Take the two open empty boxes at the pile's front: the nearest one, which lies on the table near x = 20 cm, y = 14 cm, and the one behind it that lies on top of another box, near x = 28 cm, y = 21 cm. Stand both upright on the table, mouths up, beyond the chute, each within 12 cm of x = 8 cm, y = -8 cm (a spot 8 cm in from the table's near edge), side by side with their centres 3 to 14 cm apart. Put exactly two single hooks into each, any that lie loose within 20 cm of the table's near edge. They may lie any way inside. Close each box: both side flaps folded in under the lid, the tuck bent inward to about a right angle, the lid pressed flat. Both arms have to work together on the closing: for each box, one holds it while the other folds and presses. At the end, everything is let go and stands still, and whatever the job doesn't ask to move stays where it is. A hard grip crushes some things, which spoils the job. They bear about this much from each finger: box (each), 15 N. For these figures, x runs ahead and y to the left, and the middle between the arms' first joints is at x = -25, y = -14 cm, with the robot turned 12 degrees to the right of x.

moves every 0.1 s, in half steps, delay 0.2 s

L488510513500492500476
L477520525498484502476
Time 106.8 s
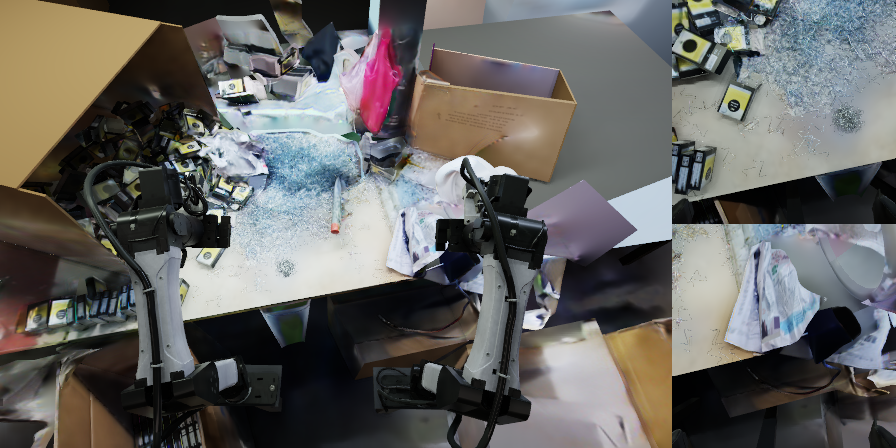C559 R562668343506587549600496496092 L430666345509588546600490500092

L462534543496472503489
L451544552496464503500
L452542544496464503500
L448542542496462503500
L444540545495458505500
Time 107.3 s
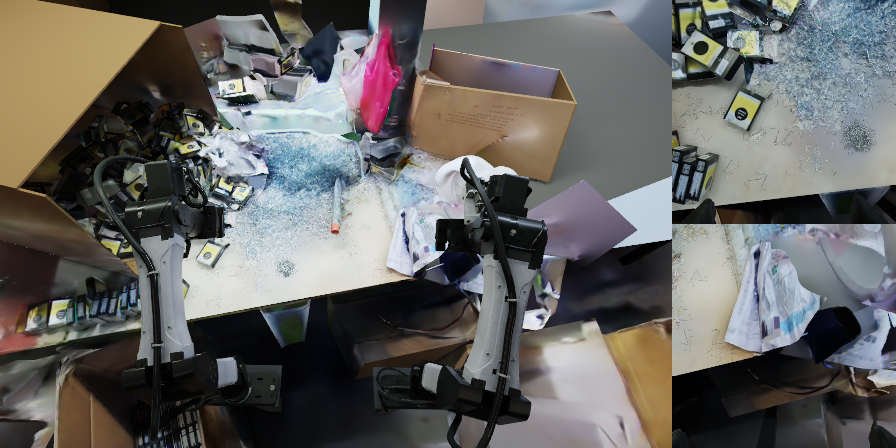C559 R562668343506587549600496496092 L426672353504589546599490511068

L446538541495462505500
L444540543495460505500
L439538547497458506500
L442532545499460506500
L439530549499458508500
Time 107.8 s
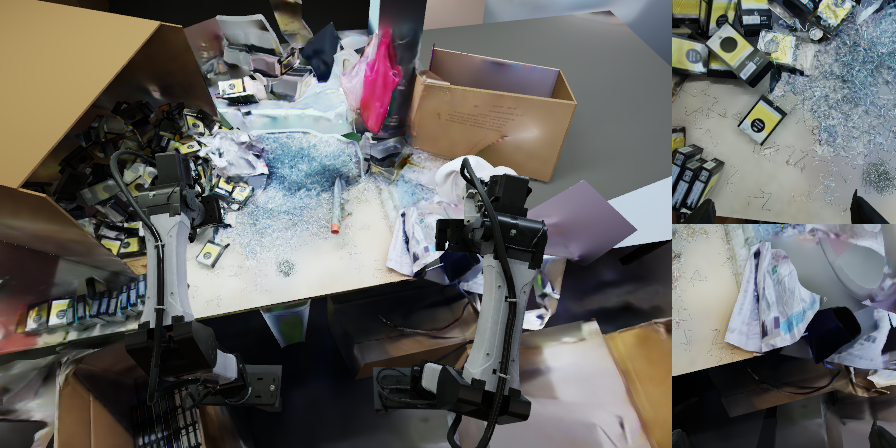C559 R562668343506587549600496496092 L418681363493591542595493532068

L436520554503456508500
L439512552505460509500
L437516552505458509500
L436516556505456511500
L441514553507460511500
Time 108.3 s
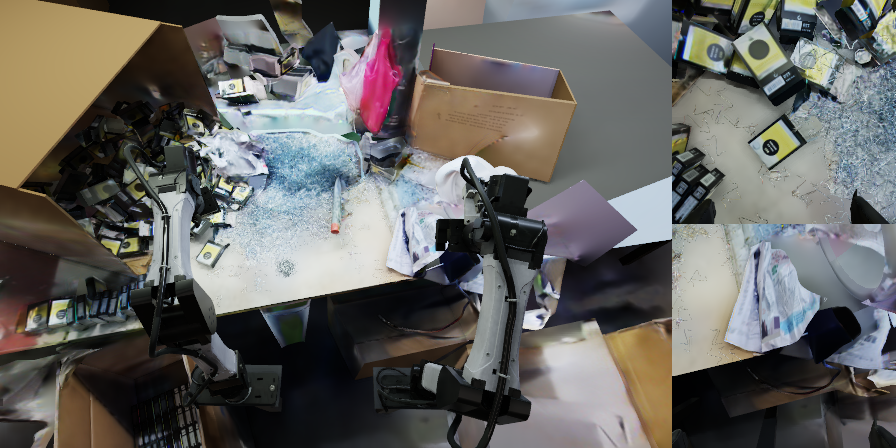C559 R562668343506587549600496496092 L409692373482593533585497553068

L439520552505458511500
L434518554505456511500
L437516548505460511500
L440528545503460510500
L440534543503460510500
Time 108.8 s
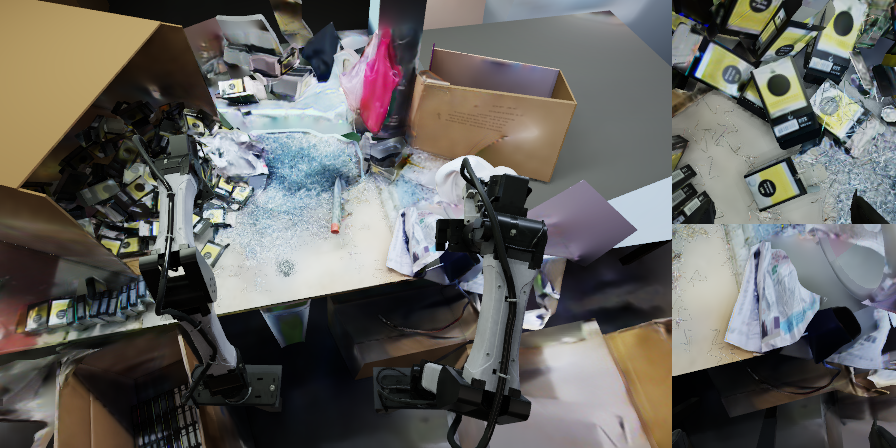C559 R562668343506587549600496496092 L399699385472592527571501571068

L442538545503462510500
L447546533501466508500
L456544527503470508500
L463536519503476508500
L467526518505480509500
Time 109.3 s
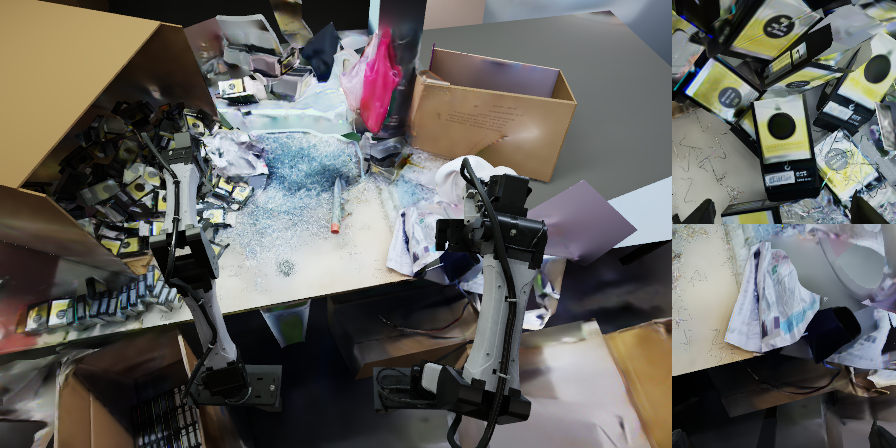C559 R562668343506587549600496496092 L391710394465592518555505583068

L470518516505484509500
L472508512505488509500
L472506512505488507500
L472504512505490507500
L472508512505490507500
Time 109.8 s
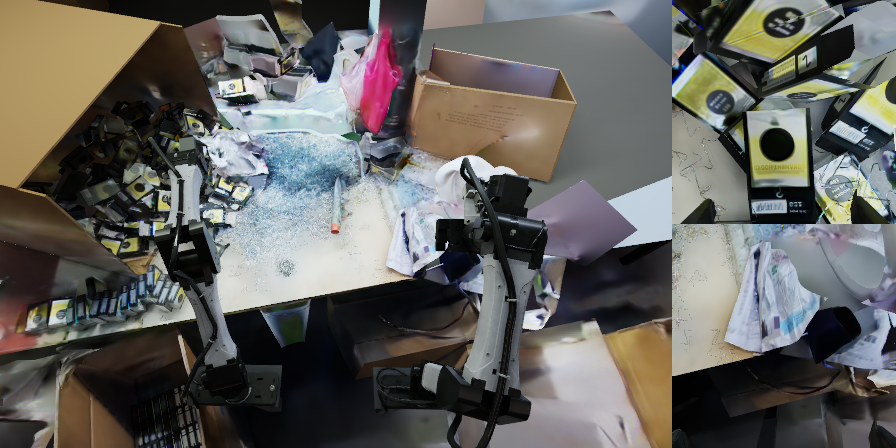C559 R562668343506587549600496496092 L389718396463592513547506588068

L474510511503490506500
L476510513503490508500
L476510511503490508500
L477506507503492506500
L479498507503494506500
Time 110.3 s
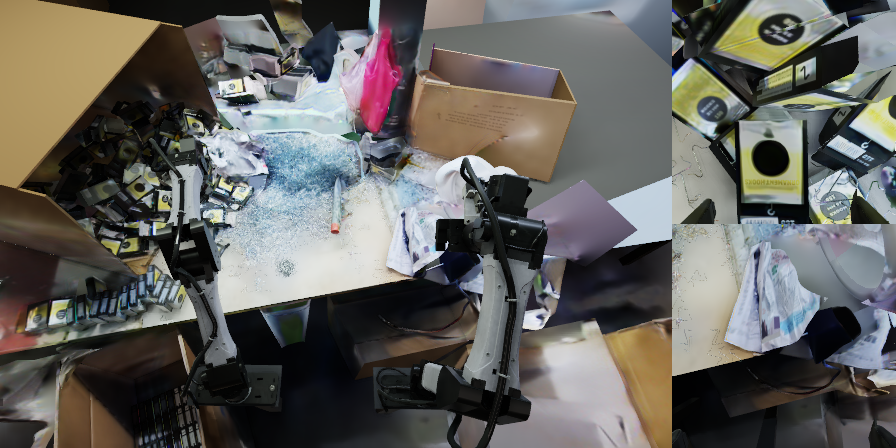C559 R562668343506587549600496496092 L388721397462592513544506590068

L479494507503496506500
L479494505503496506500
L481496504503496506500
L481496504503496506500
L484496502501496504500
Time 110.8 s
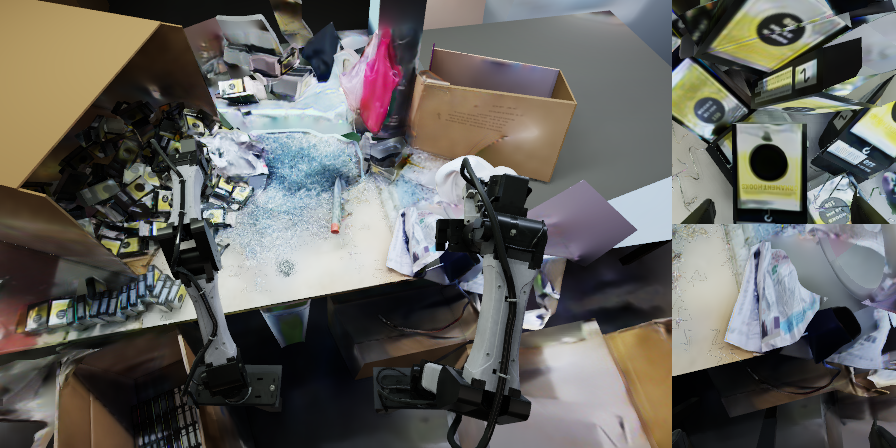C559 R562668343506587549600496496092 L387721398461591512543506590068

L490498503
L496500501
hold
hold
hold
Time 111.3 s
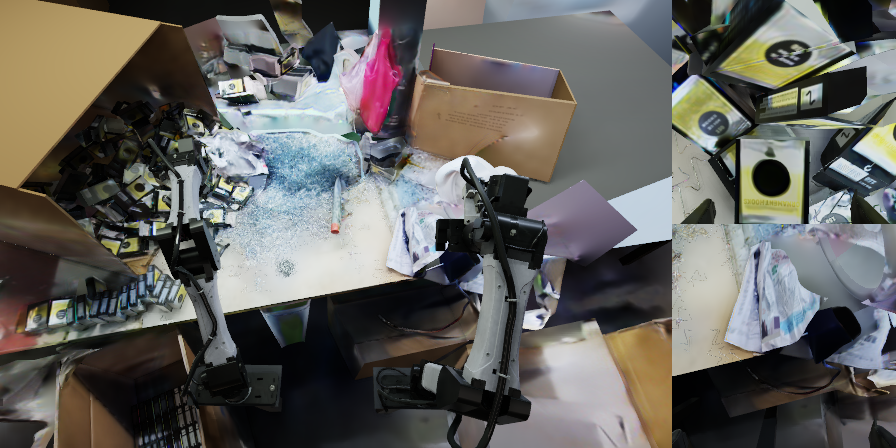C559 R562668343506587549600496496092 L385721398459590513541506591068

L493504491511502495495
L484510484521502491495
L481516473518504486500
L480502481518506486500
L488500498515508490500
L497508504509510491500
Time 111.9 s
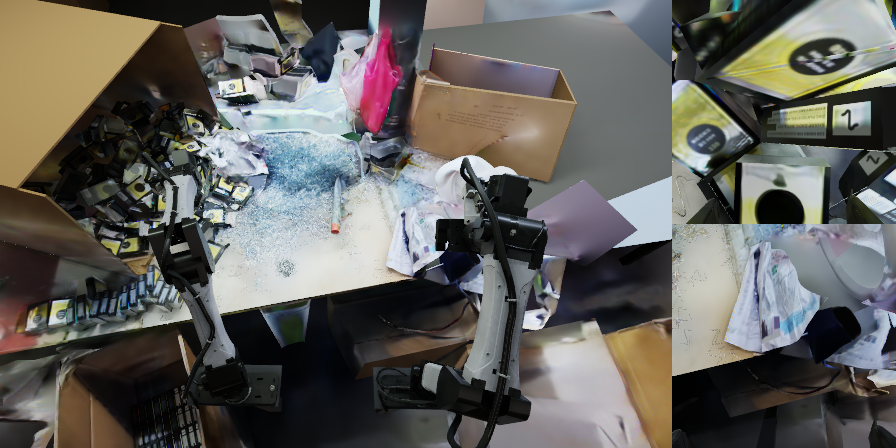C559 R562668343506587549600496496092 L380728396460590518539499592064

R482508500509492495460 L508500503505510493500
R464516497517482492460 L510494503505508495500
R445522491526474487466 L512492502503508494500
R435518485530470484483 L510492499503506496500
R432520483533468480493 L510492499503506496500
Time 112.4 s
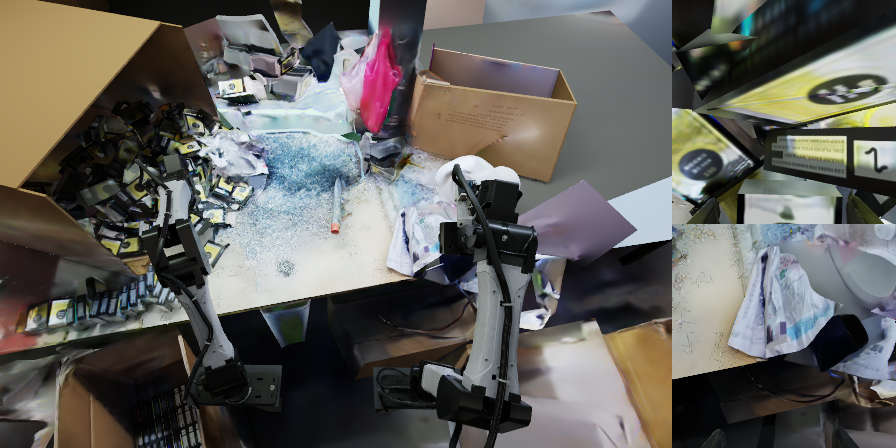C559 R559671344504584554600494501048 L377730397462590522540494592064

R435524485531470480500 L510492499503506496500
R439528486531470478500 L503502504504506497500
R443528488531472478500 L493510509504504499500
R443530488531472478500 L491506505502502498489
R445528489531474478500 L494504501500500500489
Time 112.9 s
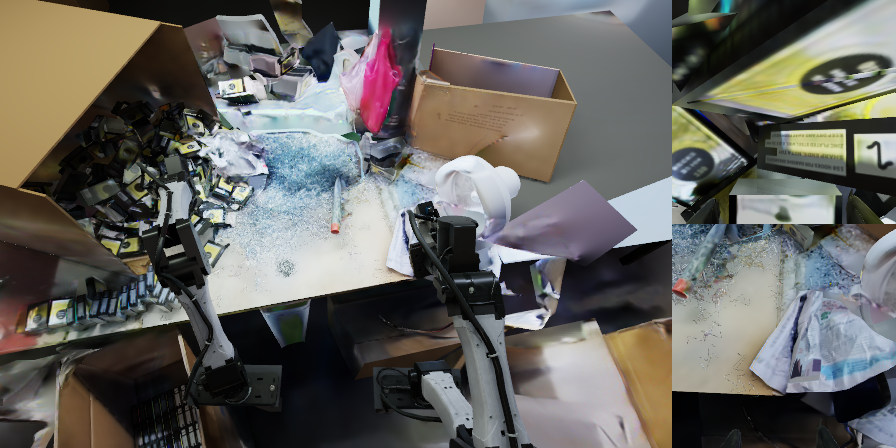C559 R542677342495568573595481524036 L378732397464590524542493591064

R445528491531474478500 L498504502500500500495
R447528491533474476500
R446528493533474476500 L498482502
R449530491533474476500 L498460502
R448528493533474476500 L515442494500512500500
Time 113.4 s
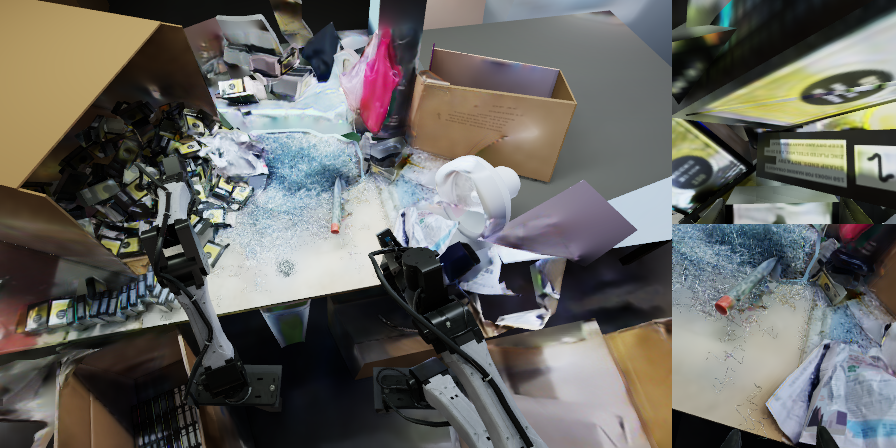C559 R527685340482550584584463540036 L377732397465590524542492591056

R447530491533474476500 L531432494504524501500
R444530493536474474500 L557438481502538500500
R444532493536472474500 L574446473502548500500
R444534493534472474500 L586462473498556498500
R441536490534472472500 L596474472494560497500
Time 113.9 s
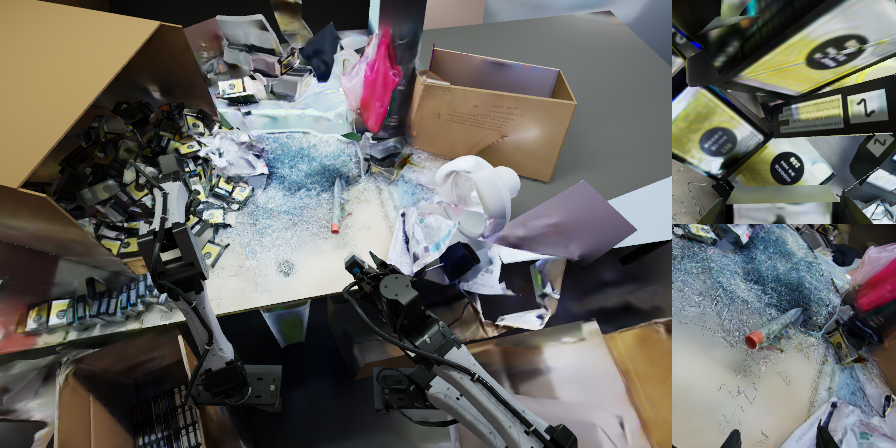C559 R512691339466531589568443546036 L381725392468591526551493586056

R437538490532470472500 L596480472494562497500
R437544490532470470500 L594478472496562497500
R437542490532468472500 L594476472498562498500
R431544487532466470500 L594476472498562498500
R428544482532462470500 L597478470496562497500
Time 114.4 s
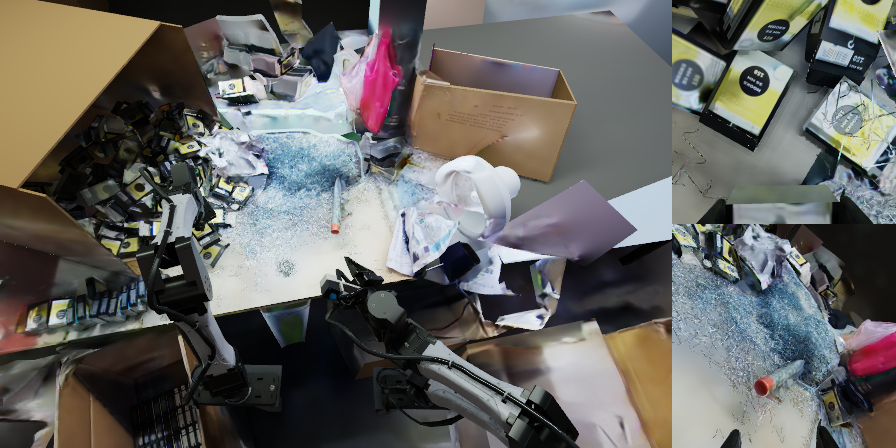C559 R499697338451514586552425541036 L398721384480593532577495563056

R424544480532460472500 L597482470497562496500
R422544480532460472500 L597488466497560496500
R422544478532460472500 L600492463497560496500
R444534481523470477500 L574494473497544496500
R444530481525470479500 L574496473497544496500
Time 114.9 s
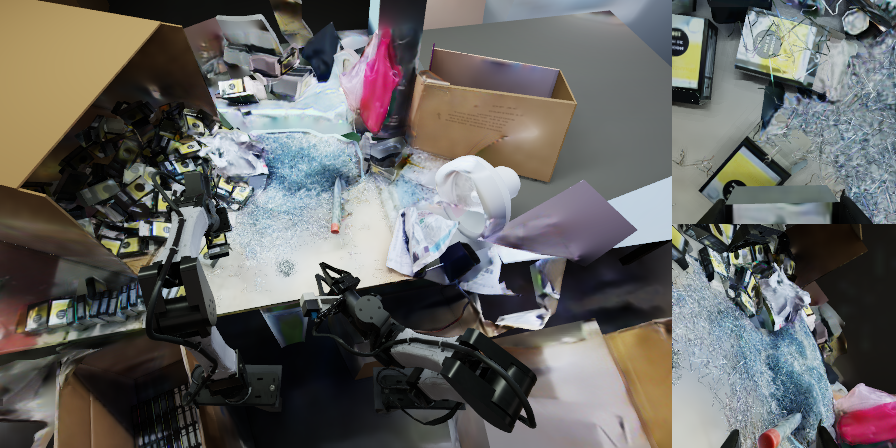C559 R485705338435503576532411532036 L415718376494594534595495532056

R436518482530466484500 L579498468497548496500
R444518485522472487500 L570500473496540497500
R433512491524470487500 L570494473499540496500
R418502497527470491500 L571496469497542496500
R421506500525472493500 L568498471497538496500
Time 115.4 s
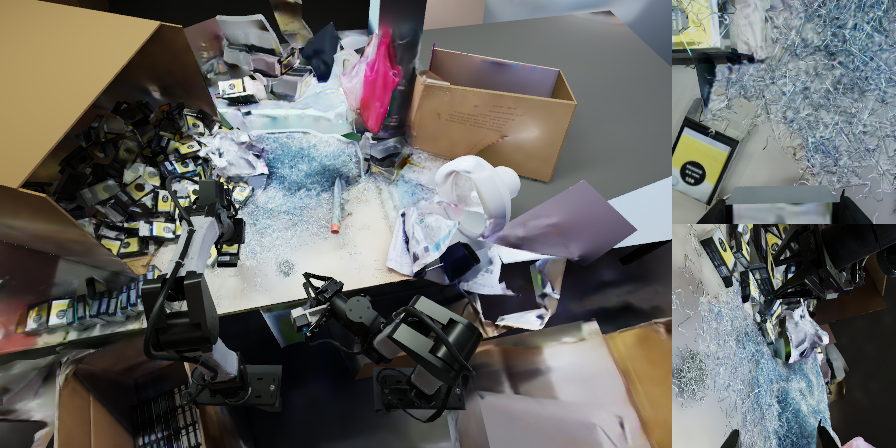C559 R476714336423504564514404523036 L427717370504595532600494506056

R426508508519478496500 L566498474497538496500
R431506515514486500500 L560498476497534496500
R435502520510490501500 L556500473497530496500
R443500517508492503500 L549498478499526496500
R452496516505492505500 L543498479499522496500
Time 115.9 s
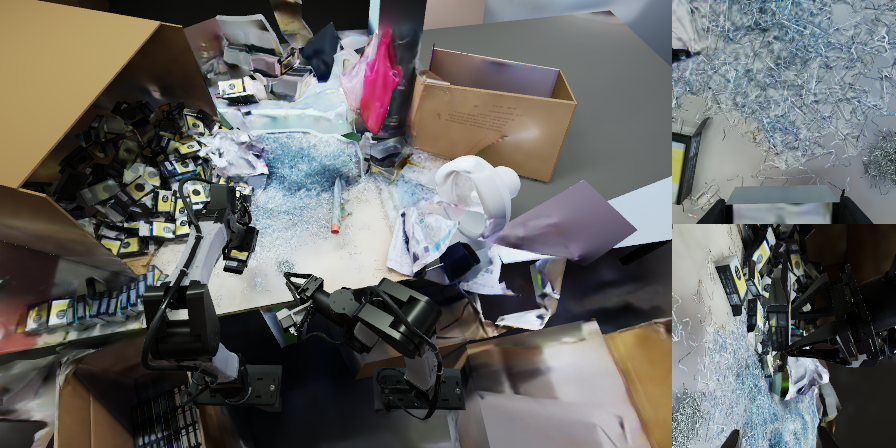C559 R464719339416503554506401514036 L437717365512595528599492485056

R465496507504494503500 L532498486498516498500
R469494506503494504500 L532500484498516498500
R471496506503496504500 L532500484499516496500
R471498508 L535498482497516496500
R471494508503496504500 L532498484497516496500
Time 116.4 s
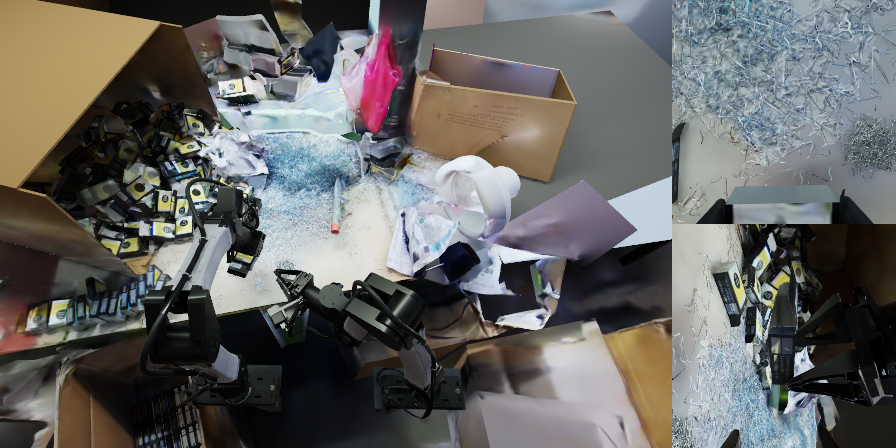C559 R458721341415502553505401513036 L442717362515595526596492475056

R470490510503496504500 L534498484499516496500
R470492510 L534496486501516496500
R473496507 L532496486499514496500
R479496503 L526498487499510496500
R482496500 L519500490499508496500
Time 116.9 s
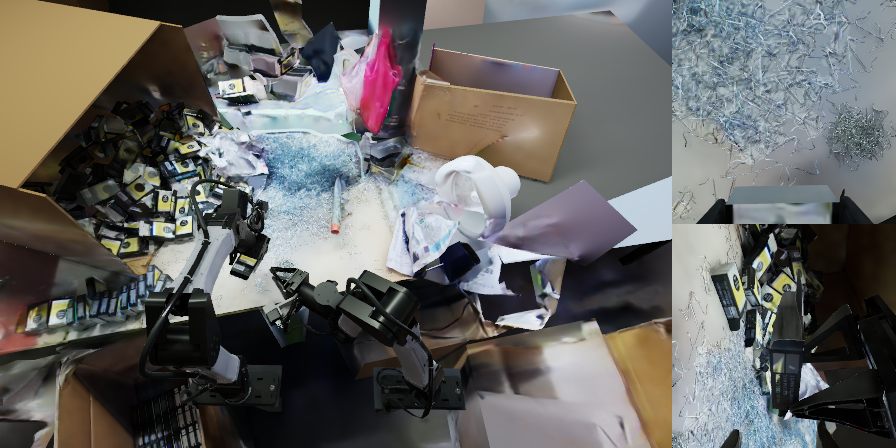C559 R455722343415501553506401512036 L445717360517596524594492468056

R484492500 L517498492498506498500
R484492500 L517498492498506498500
R484492500 L517498492
R486492500 L513498496
R488496500 L506498497
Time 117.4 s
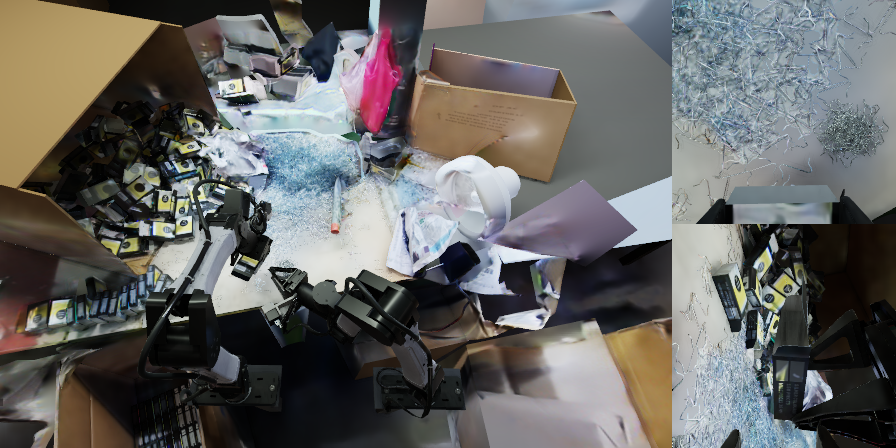C559 R454722344415501553506401512036 L447717359518596523593491465056

R494498499 L504500497
R496500499
hold
hold
hold
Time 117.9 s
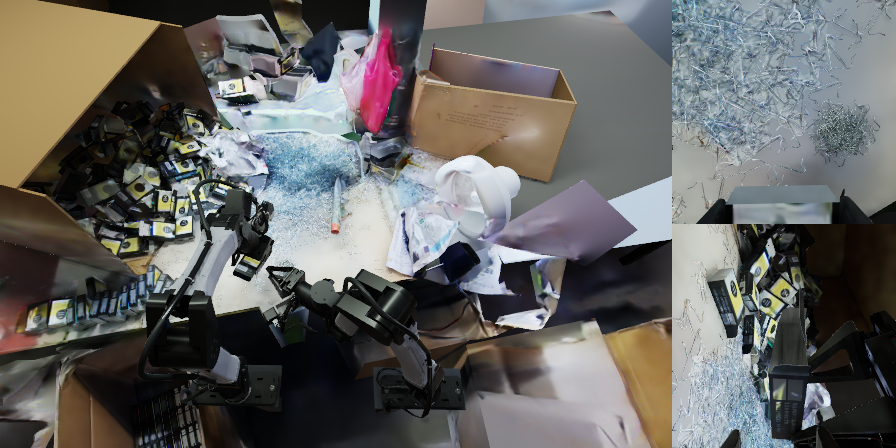C559 R452721344414500551506401511036 L448716359519595523593490464056

hold
R487498504499500504500
R476494511501500508500
R470494514499502508500
R472492516499502508500
R474490517499502508500
R477498519
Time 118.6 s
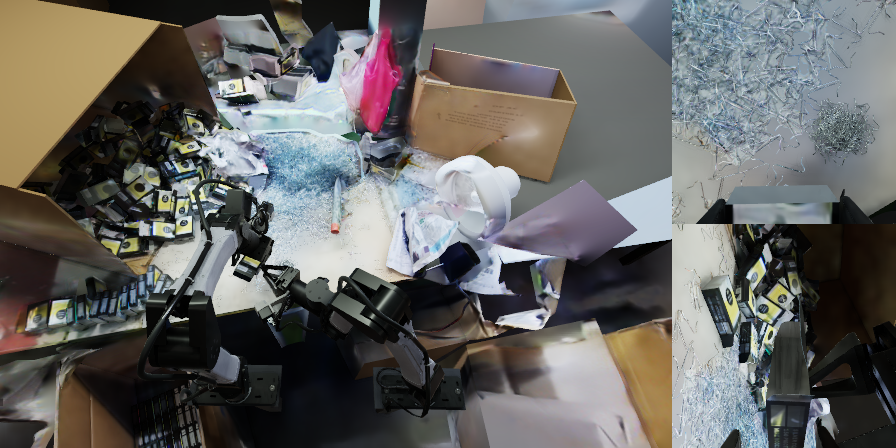C559 R448721345414498550509401510036 L448717359519595523593490464056

R488502513
R497502508
R501500504
R501502504
R501502504498504502491
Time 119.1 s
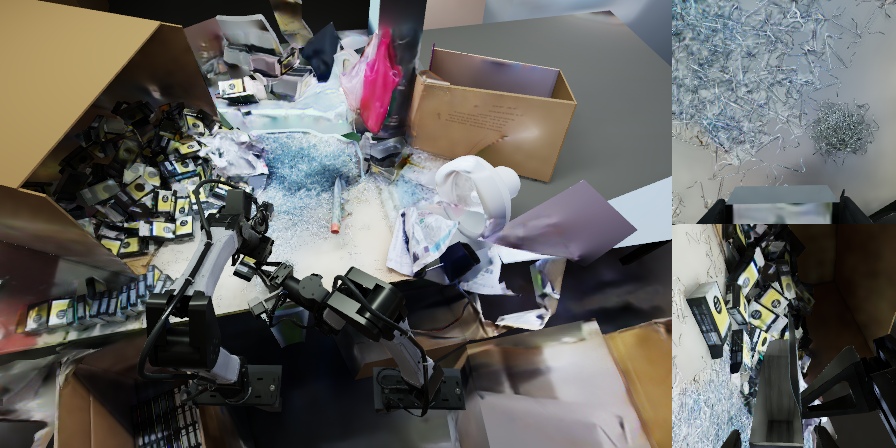C559 R444720347413496550511401510036 L448717359519595523593490464056

R501502504498504502491
R503500504
R503498506
R503496504
R501496504
R502498502500500500491
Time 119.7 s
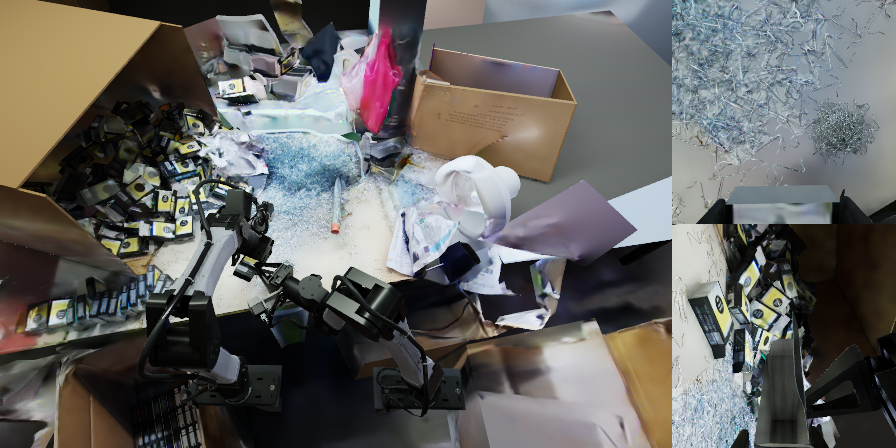C559 R444721347414496550511401511027 L448717359519595523593490464056

R500498502500500500491
R500498500
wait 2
R502498500500500500506
hold
L500500500500500500511
L500500500500500500511
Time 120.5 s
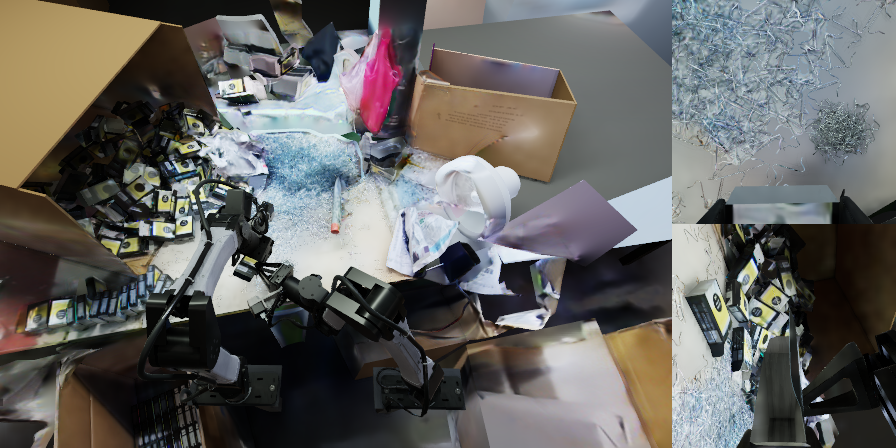C559 R444721347414496551512401511022 L448717359519596523593490464056

L500500500500500500506
R500496500
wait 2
L497482496
L493464489
L494452499502492498500
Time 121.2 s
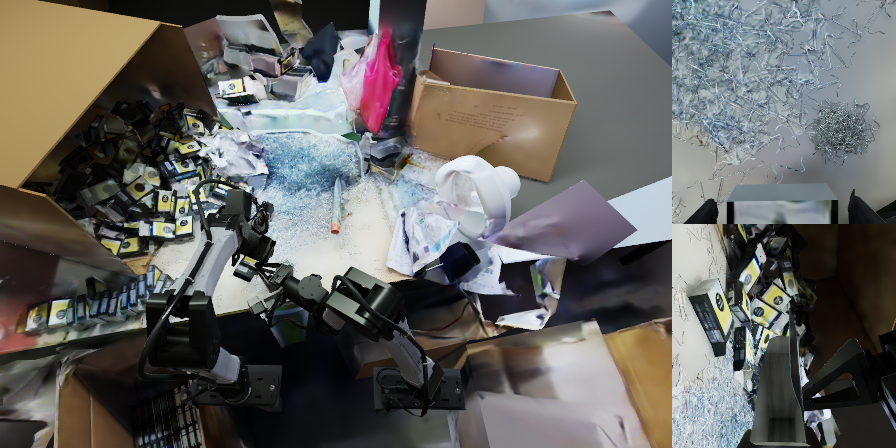C559 R444721347414496551511401511022 L448717358519596522593490464066

L494444515504482499500
R521498507490500503500 L496460528502468498500
R543500512481502508500 L499478538498458498500
R569500515468502512500 L497498536494452499500
R584498519462504515500 L494514531490450499500
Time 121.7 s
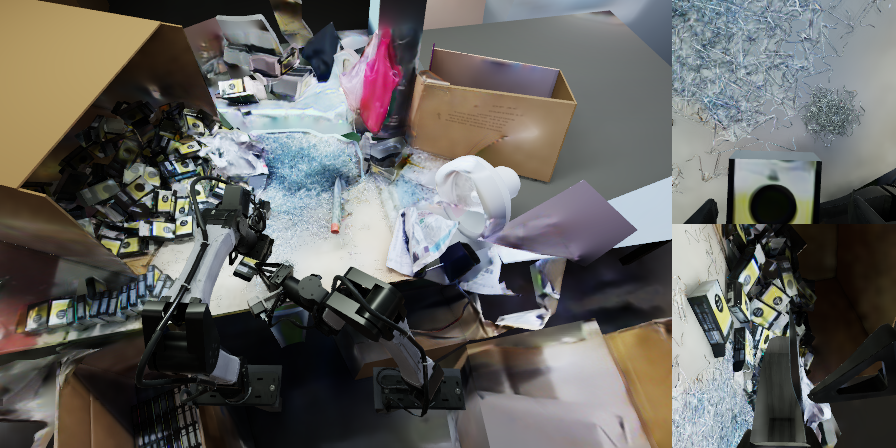C559 R445721348414497552512402513022 L448711356519596520595487471066

R569494511466500516500 L493514525492458501500
R567494509463498517500 L491514519492460501500
R572502507459496517500 L490518515492458503500
R564504504464498515500 L490518515494462503500
R564502502463498517500 L491520511492460503500
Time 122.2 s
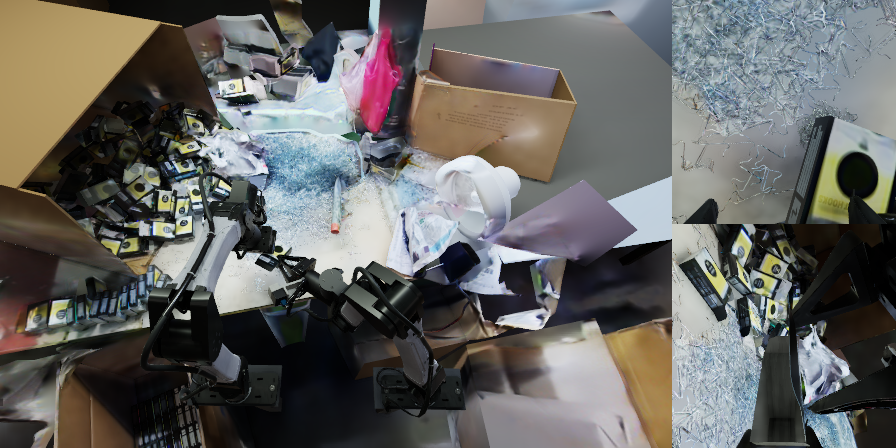C559 R460721353418501557522408532022 L449713359516597518599484496066

R572498507461498519500 L487526508492458503500
R567494509466500516500 L485526506491462505500
R558498504466496516500 L488532502489460505500
R553504495466494514500 L488538498486454502500
R539506491474494511500 L487546494484450502500
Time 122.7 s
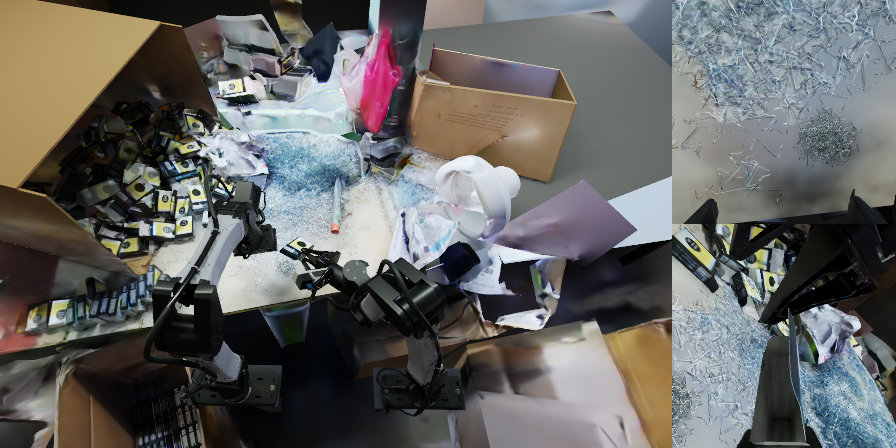C559 R474720357420505560533420551022 L449715359514598517597483519066

R518504486485494506500 L487550490482446502500
R502504482492492503500 L486552486481444504500
R504506484494494501500 L486552486481444504500
R504506486496494499500 L487540490485460504500
R506506487 L489538492487464504500
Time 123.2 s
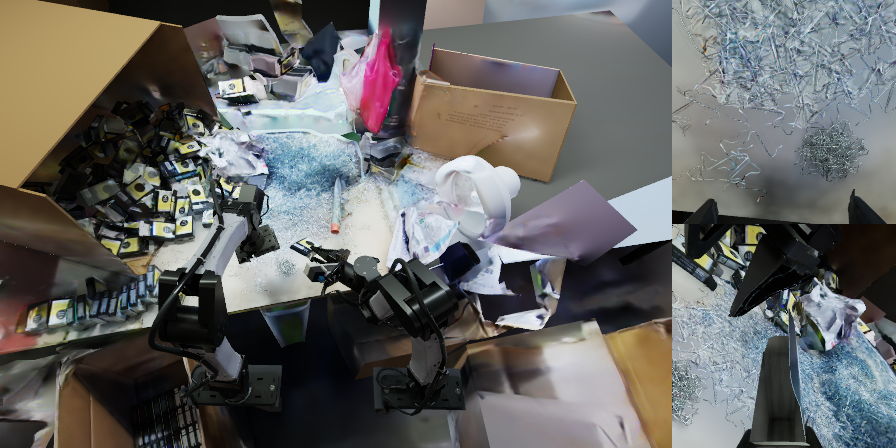C559 R479720358419507559537428559022 L448721359512599512587484547066

R505504491 L487536492487466504500
R503502494 L487540490485466504500
L487534492487472504500
L487532490489474505500
L487534490489474505500
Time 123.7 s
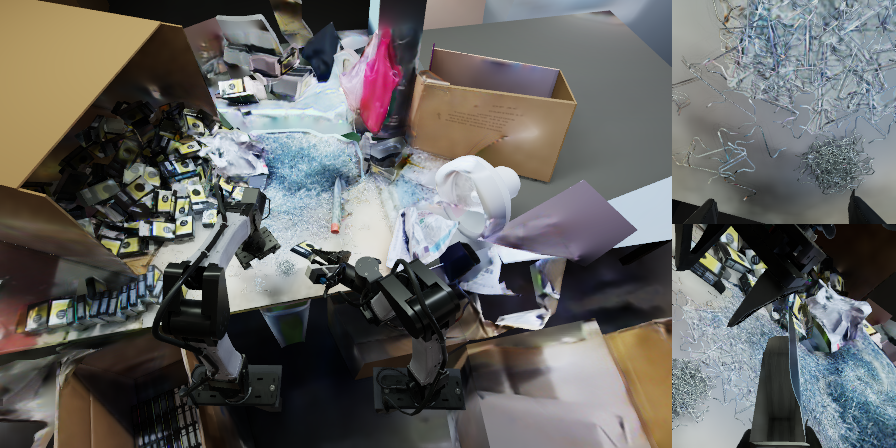C559 R479721356418508557535429561022 L447726358510599508575487565066

L487536490487472504500
L487534494487474504500
L486528496492480503500
L488522498494488503500
L490518499494492503500
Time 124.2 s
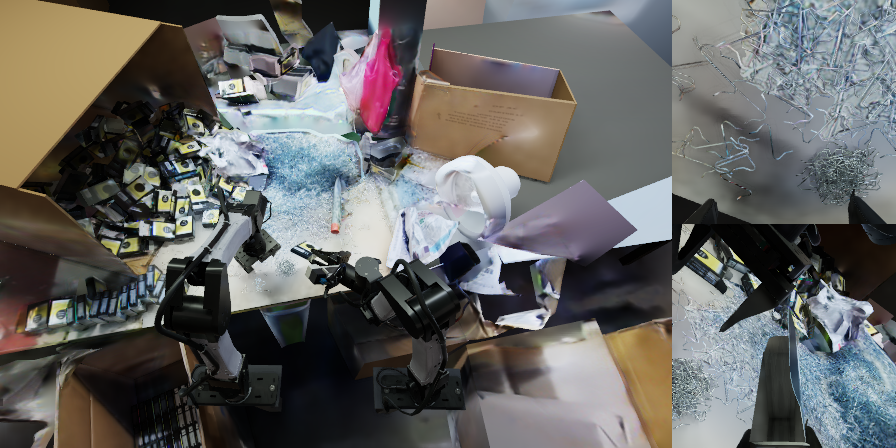C559 R479721356418508556535429561022 L447729357509599505566490575066

L490518499496494503500
L490518499496494503500
L490516499496496503500
L490510501
L492506503
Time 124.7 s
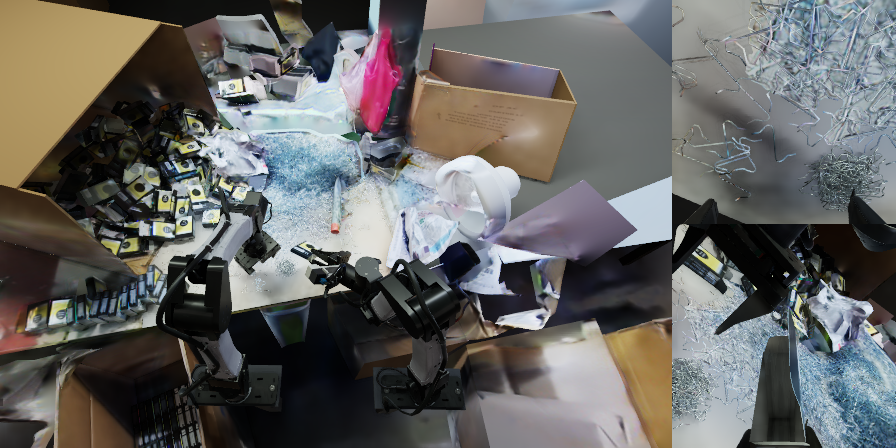C559 R479721356418508556535429561022 L447730356509600503563492577066

L492500503
L496500503
hold
hold
hold
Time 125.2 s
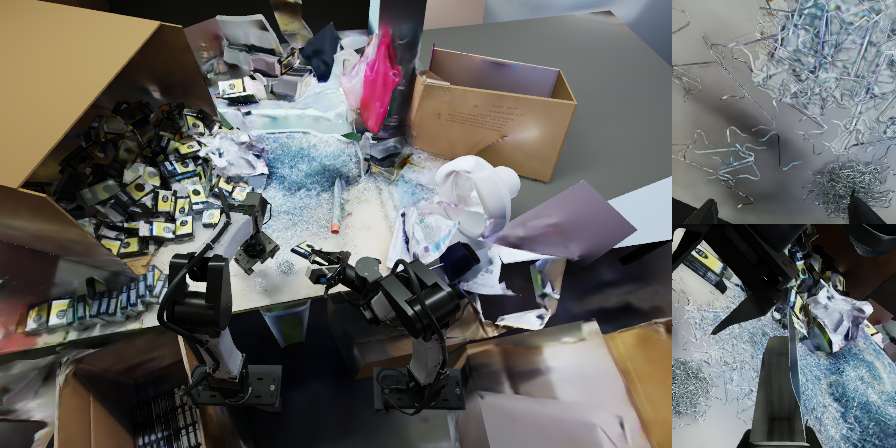C559 R479721356418508556535429561022 L446731356508600503562493578066

R502500502487500506500 L502512498500500500460
R503502504474500513500 L503526494500500500460
R501500506461498521500 L504538486498500500471
R497496506454496526500 L505544480496500499488
R495490507452496530500 L506546485496500499495
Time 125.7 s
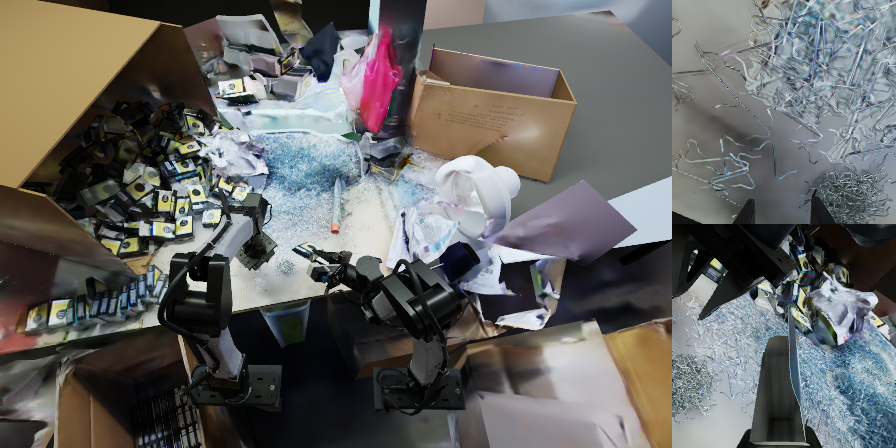C559 R481722356418511557537435566022 L445734357508600504562492578024

R491482511451494534500 L506548487
R488478513451494534500 L506532489
R488480513451494534500 L506516489
R489482511451494534500 L507504495
R489482511451494534500 L507502495
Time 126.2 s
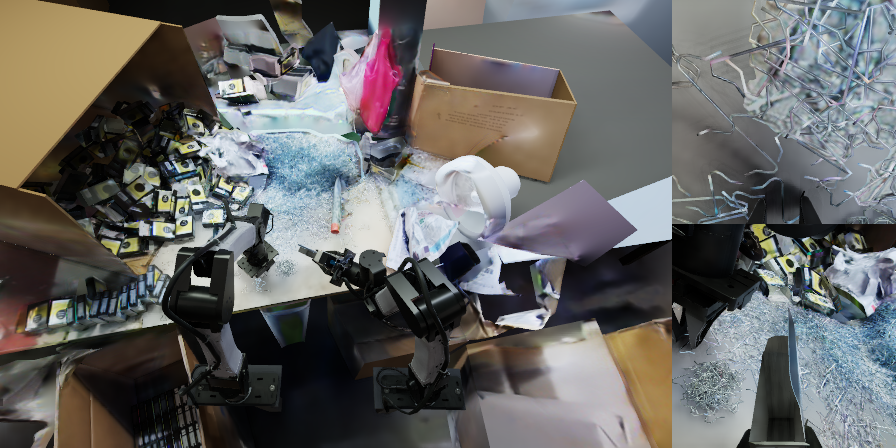C559 R482724356417517553545465582022 L445742355507600503561493579015

R489488509447494531500 L507502495
R491494509445492531500 L507502495
R491498509445492531500 L504510497
R491500511446492529500 L504518497
R491510509442492529500 L504518497500502500485
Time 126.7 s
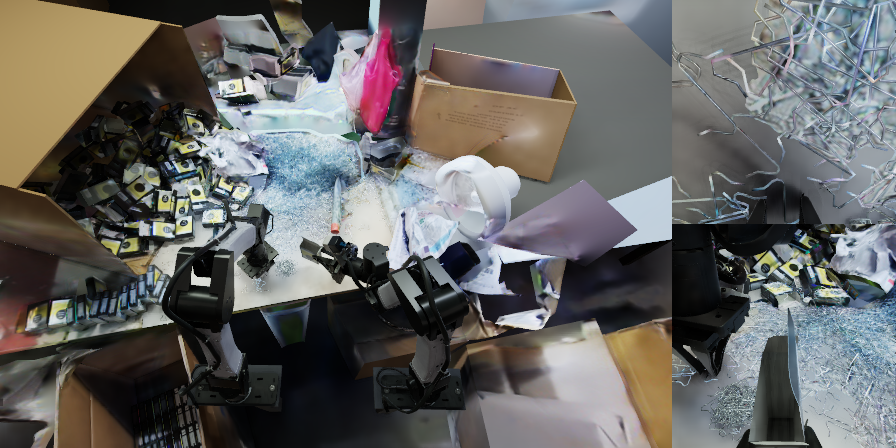C559 R482721358413516547548500588022 L445742355507600503561493579015

R491508509442492529500 L503518496500500500485
R493510509442492529500 L497518490
R493508509444494529500 L498516488
R493506509446494527500 L497494492
R493506509446492525500 L496472497
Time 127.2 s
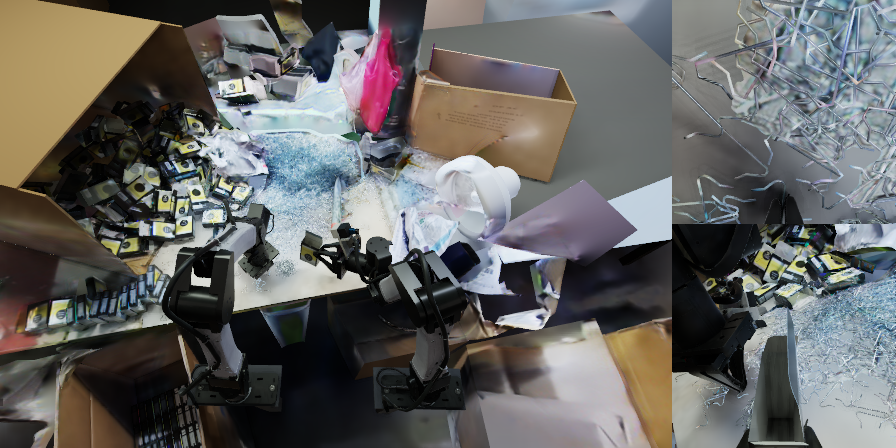C559 R483720359410516541544536582022 L446742356508600505561491579001

R491504509463494519500 L505444505498504500500
R491502507478494513500 L515418524507508495500
R491504505487494506500 L521398541517510492500
R491504507493496505500 L521414537519508492500
R493506507 L535414543519510490500
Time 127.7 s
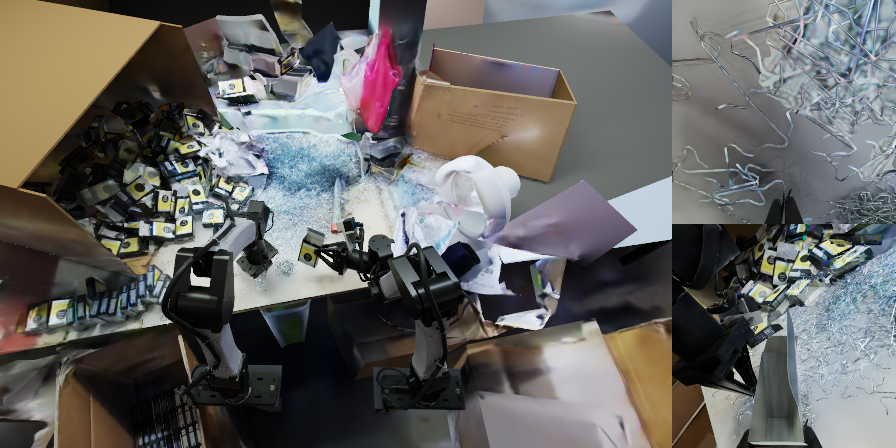C559 R483720359408514536537560571022 L446737354508600499561496579001

R493506509 L547414542515512490500
R493506505 L556406550518514488500
R496500503 L547426542516510488500
L551434543512508487500
L555436543510508487500
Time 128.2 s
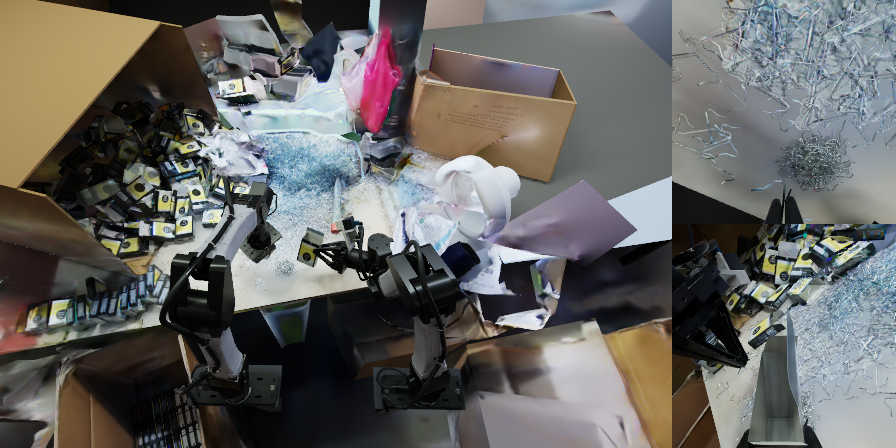C559 R482720360407514535536562570022 L451723361510599506565489575001

L565430555512510487500
L555446542508508489500
L557448540508508489500
L561446540506506489500
L572438548508508487500
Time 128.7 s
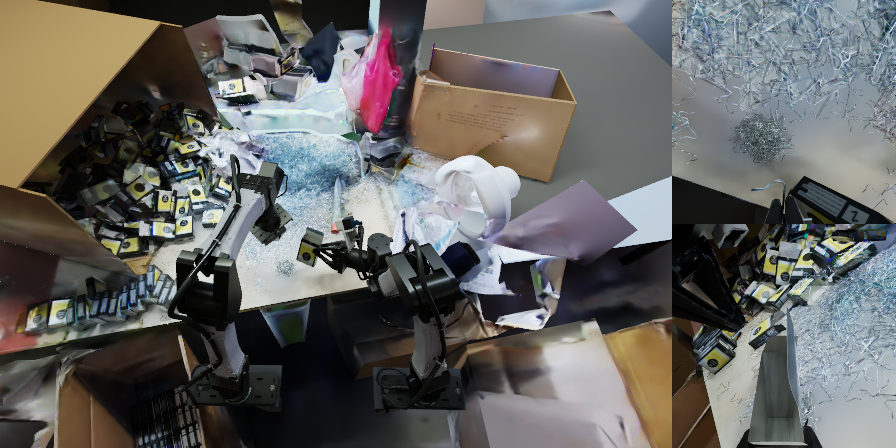C559 R482720360407513535535562570022 L459712369514599510568483571001

L581454531510508487500
L579474512508506489500
L573486497505504491500
L563488498503504490500
L548488502505502491500
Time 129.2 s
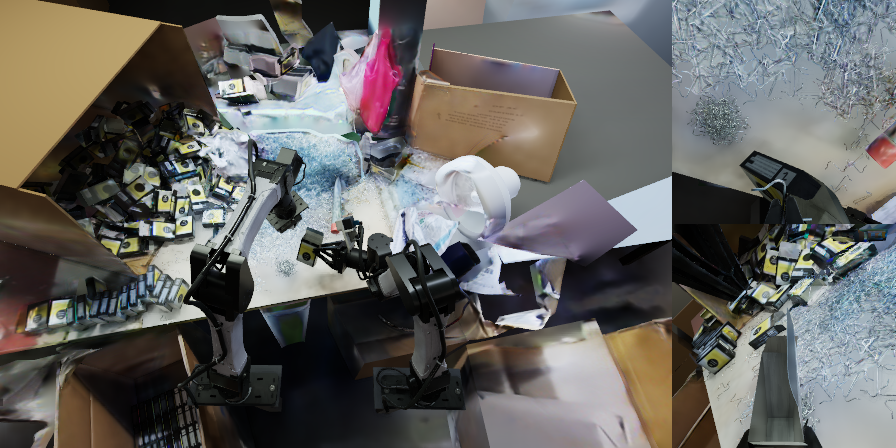C559 R482720360407513535535562570022 L471706374517598512571479568001

L542490501503502490500
L538492501503502492500
L537494497503502492500
L537496497503502492500
L533498494501502494500
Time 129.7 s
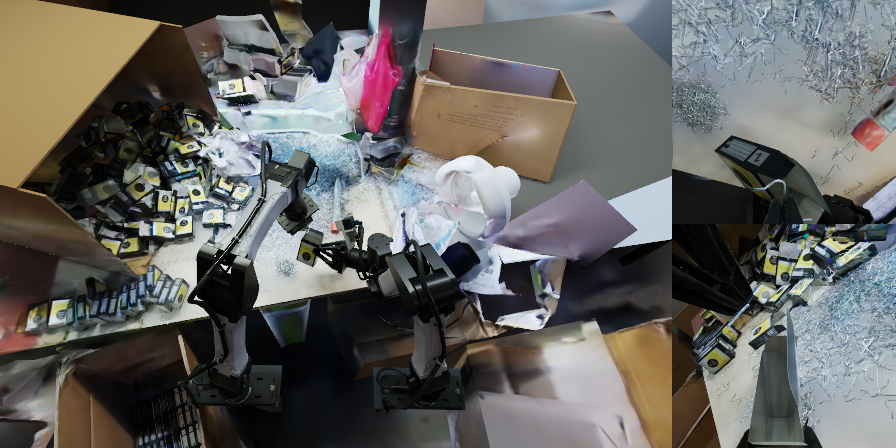C559 R482720360407513535535562570022 L477706373519597513571477567001

L530500490499502494500
L528502489499502494500
L524502489499502494500
L519500490499504496500
L515496492499504496500
